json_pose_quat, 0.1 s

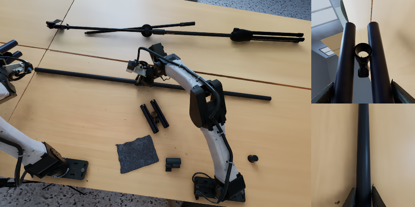R 432 88 16, -4 66 -75, 100 3 -2, 23. L 367 669 115, 72 63 -30, -42 4 -91, 82. Camera 2 -2 716, 42 -2 -91, 12 -99 8
{"right": {"position": [0.432, 0.088, 0.016], "rotation": [0.258, -0.653, -0.671, -0.237], "gripper": 0.023}, "left": {"position": [0.367, 0.669, 0.115], "rotation": [0.568, -0.674, 0.445, -0.158], "gripper": 0.082}}

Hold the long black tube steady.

{"right": {"position": [0.431, 0.087, 0.050], "rotation": [0.274, -0.645, -0.666, -0.254], "gripper": 0.000}, "left": {"position": [0.365, 0.658, 0.113], "rotation": [0.569, -0.674, 0.444, -0.157], "gripper": 0.041}}
